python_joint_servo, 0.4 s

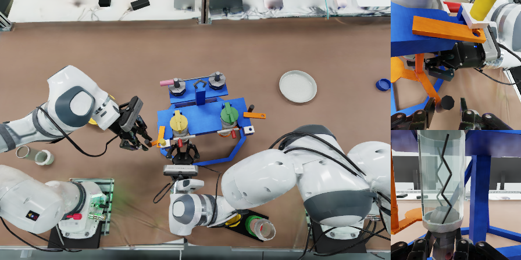R joints 75 53 23 -96 -99 77 146, 232 95 127, 100 -1 -6, -1 -100 0, 30. L joints -26 -28 -9 -163 -53 122 96, 189 229 204, -35 -52 -78, -94 19 29, 36. Camera -14 30 934, 33 2 -94, 0 -100 -2
right.servo_j([1.312, 0.918, 0.399, -1.678, -1.727, 1.349, 2.555])
right.gripper.move(0.030)
left.servo_j([-0.454, -0.486, -0.155, -2.848, -0.930, 2.134, 1.673])
left.gripper.move(0.036)

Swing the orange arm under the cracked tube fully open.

right.servo_j([1.312, 0.916, 0.398, -1.678, -1.727, 1.349, 2.555])
right.gripper.move(0.031)
left.servo_j([-0.469, -0.499, -0.174, -2.854, -0.936, 2.118, 1.630])
